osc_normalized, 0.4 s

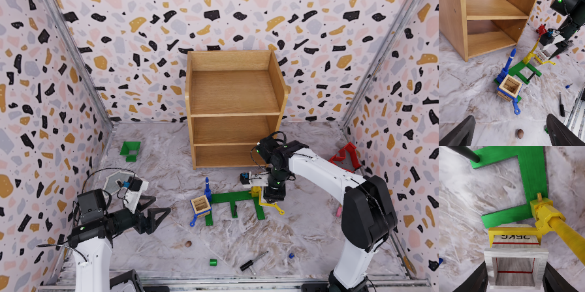R 306 -131 102, 4 4 -100, 99 -15 3, 55. L 218 232 194, 57 -73 -38, -64 -68 35, 76. Camera -127 69 883, 64 -3 -77, -2 -100 2

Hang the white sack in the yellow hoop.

[-0.015, -0.010, -0.067, -0.021, 0.027, 0.004, 0.03, 0.000, 0.000, 0.000, 0.000, 0.000, 0.000, -0.70]
